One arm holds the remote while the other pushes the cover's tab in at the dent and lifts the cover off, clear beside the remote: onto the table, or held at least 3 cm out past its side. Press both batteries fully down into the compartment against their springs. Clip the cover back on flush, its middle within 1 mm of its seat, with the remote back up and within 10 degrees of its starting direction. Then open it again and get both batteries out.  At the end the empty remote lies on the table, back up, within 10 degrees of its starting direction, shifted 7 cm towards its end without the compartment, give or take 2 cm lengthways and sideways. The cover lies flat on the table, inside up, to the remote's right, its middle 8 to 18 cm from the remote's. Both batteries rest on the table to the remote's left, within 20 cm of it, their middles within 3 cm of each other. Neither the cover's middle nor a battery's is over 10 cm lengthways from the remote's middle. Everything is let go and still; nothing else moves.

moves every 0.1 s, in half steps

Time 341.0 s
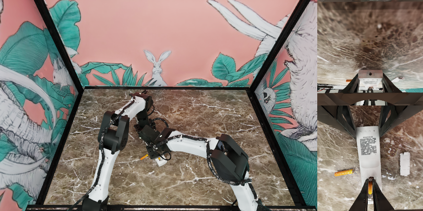C551 R497715347488595527591500541010 L487720367517592466588502548048

R502502499499500498495
R502502499499500498495
R502502499499498498495
R502502499499500498505
R502498499
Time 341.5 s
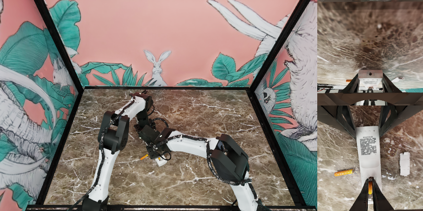C551 R497715347488595527591499541009 L487720367517592466588502548048

R502494499
R502486499
R500480500
R502468493
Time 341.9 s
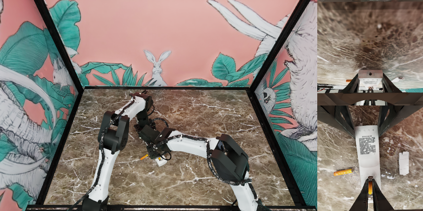C551 R498715347490596527591498541009 L487720367517592466588502548048

R502458487
R500462487
R499462490
R496462493500498506500
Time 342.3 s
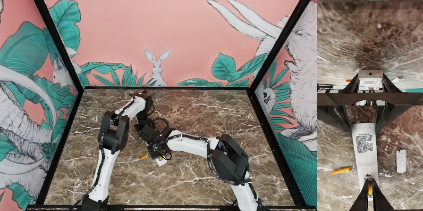C551 R499715347492596526592497540009 L487720367517592466588502548048

R494462494500498506500
R492462494500498506500
R492462494500498506500
R492462494503498508500
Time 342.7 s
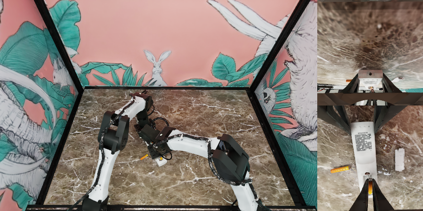C551 R500713346493596526592496540009 L487720367517592466588502548048

R486468496503498509500
R485480499503498508500
R487496500
R490506501
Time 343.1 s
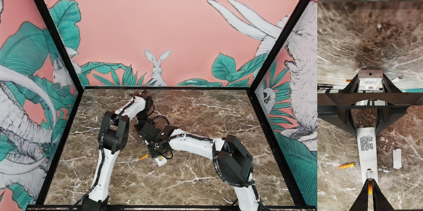C551 R499709345490596527591499541009 L487720367517592466588502548048

R494506502
R495506504
R495506504
R495506504
R497508503
R499508503
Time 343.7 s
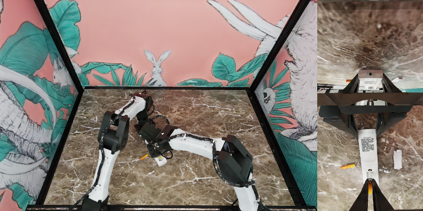C551 R498709346488596527591499541009 L487720367517592466588502548048

R500510500
R500510500
R502510499
R502508499
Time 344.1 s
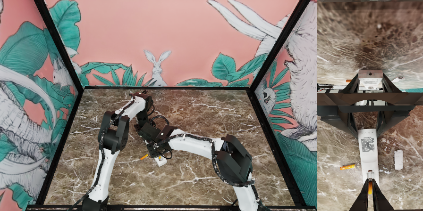C551 R498710346489596527591499541009 L487720367517592466588502548048

hold
hold
hold
R496500501499510503500
R492498501498518507500
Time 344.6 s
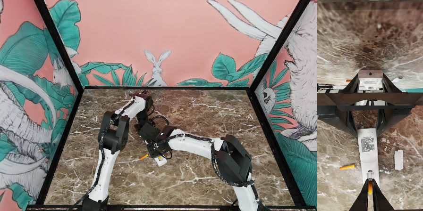C551 R498710346489596527592500539009 L487720367517592466588502548048

R480498503496540514500
R470498504495558521500
R460500507491578529500
R460504507488590534500
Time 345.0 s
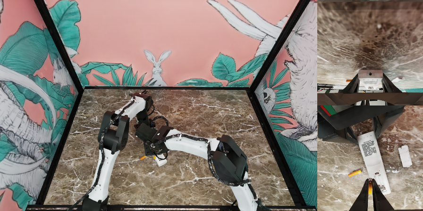C551 R493710347487595528599510514009 L487720367517592466588502548048

R460506507487598536500
R458506508485602537500
R456508509486600539500
R458512508486600539500
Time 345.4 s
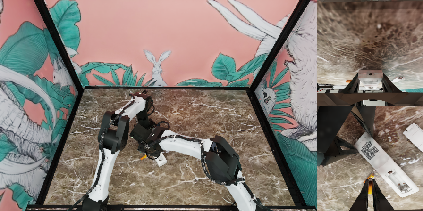C551 R486712347484594529591526468010 L487720367517592466588502548048

R468522507488588534500
R471528508489578529500
R480528509493558522500
R486522509497542516500
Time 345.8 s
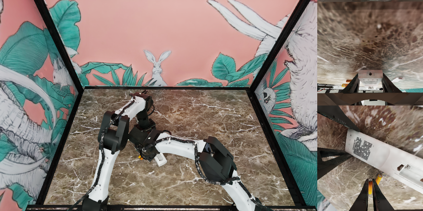C551 R482717347482594529571533438009 L487720367517592466588502548048

R493510509499526509500
R496502508502516506500
R502502506501508502500
R502500506
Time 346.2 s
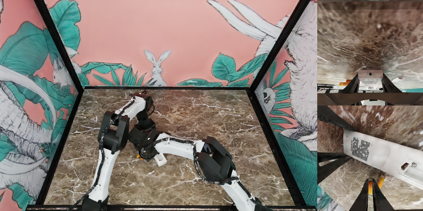C551 R481718348481593530565535432010 L487720367517592466588502548048

R504502505
R506502504
R505502502
R505502502
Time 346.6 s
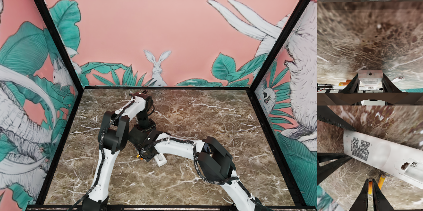C551 R481718348481593530564535432010 L487720367517592466588502548048

R505502502
R505502502
R505502502
R505502502
R503502501
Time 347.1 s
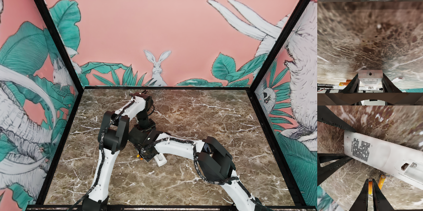C551 R481718348481593531564535432009 L487720368517592466588502548048

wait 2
R503506501
R501512502
R501516502
R501518502
R503516501
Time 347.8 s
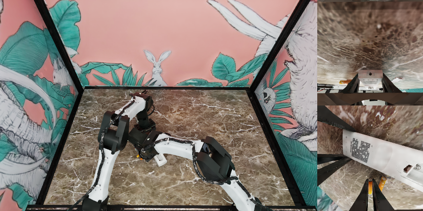C551 R481719348481593531564536432009 L487720368517592466588502548048

R504514501
R504512499
R504510499
R504508501
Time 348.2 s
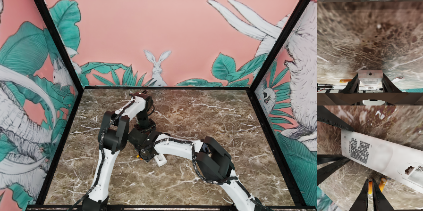C551 R481720348481593531564536432009 L487720368517592466588502548048

R504508501
R504508499
R504506499
R504506499
hold
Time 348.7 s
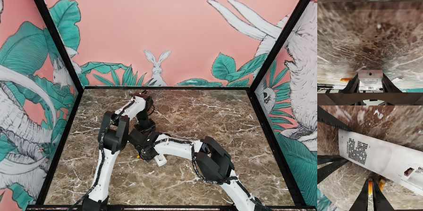C551 R481720348482593531564535432010 L487720368517592466588502548048

hold
hold
R502500499499500498514
hold
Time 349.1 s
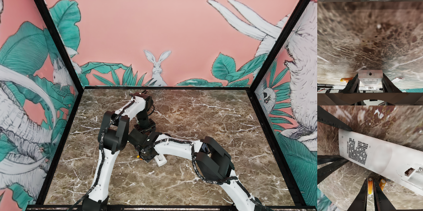C551 R481720348481593531564536432018 L487720368517592466588502548048

hold
R502498499499500498493
R503494497499500498495
R503490497499500498495
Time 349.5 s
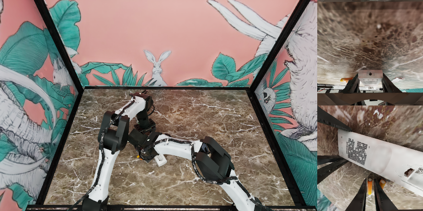C551 R481721348482593531564535432016 L487720368517592466588502548048

R501482497
R504474499
R504464499
R504454499
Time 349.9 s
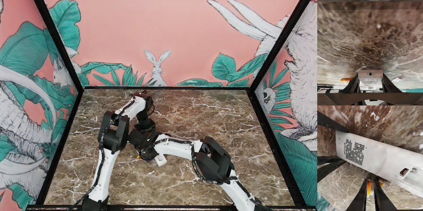C551 R483721347484594530565533431015 L487720368517592466588502548048

R498454501
R494454502504500505500
R491454505505500509500
R489454506505500509500
